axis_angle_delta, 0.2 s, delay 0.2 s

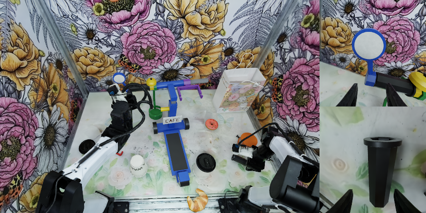R 182 -393 41, 0 6 -100, 87 -50 -3, 62. L 424 215 322, 99 10 -1, 10 -93 35, 44. Camera -109 72 860, 64 -2 -77, -3 -100 0

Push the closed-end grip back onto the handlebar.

right position: 0.8 -0.2 -1.5; rotation: -0.68 -0.65 -0.34 1.5; gripper: 6.3
left position: 0.0 0.0 0.0; rotation: -0.45 0.89 0.11 0.1; gripper: 4.4
